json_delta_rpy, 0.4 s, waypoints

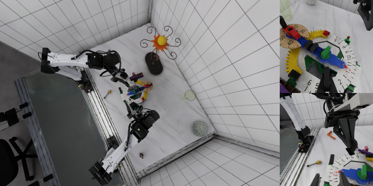R 262 -52 260, -16 96 -22, 98 13 -13, 29. L 302 69 222, 29 -78 -56, -90 -41 11, 7. Camera 297 -149 976, 8 16 -98, 89 -45 0

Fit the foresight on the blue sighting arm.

{"right": {"position": {"x": 0.1, "y": 0.0, "z": 0.5}, "rotation": {"roll": 0.3, "pitch": 0.6, "yaw": 0.2}}, "left": {"position": {"x": -39.6, "y": -37.6, "z": 13.8}, "rotation": {"roll": -2.1, "pitch": 0.2, "yaw": -11.8}, "grip": 0.00}}
